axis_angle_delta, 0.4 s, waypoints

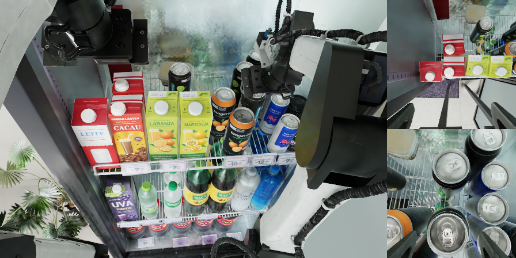R 405 -237 173, 54 5 -84, 9 -100 -1, 78. L 274 101 370, 50 -1 -87, -1 -100 1, 94. Camera -97 17 654, 61 -11 -79, -10 -99 6

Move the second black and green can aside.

right position: 0.1 0.1 -2.6; rotation: -0.31 -0.95 -0.01 0.7
left position: 0.0 0.0 0.0
